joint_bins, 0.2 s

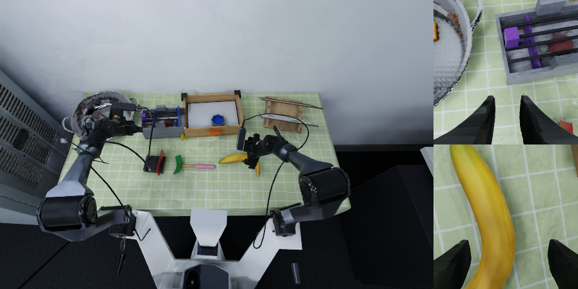R joints 16 85 -37 24 27 -85, 269 -174 68, 28 27 -92, 95 -19 24, 64. L joints 4 73 -49 -13 38 18, 327 288 183, 56 -7 -83, -12 -99 0, 20. Camera -142 -29 938, 46 -2 -89, 0 -100 2

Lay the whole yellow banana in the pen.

128 135 133 141 117 114 162 128 128 128 128 128 128 51
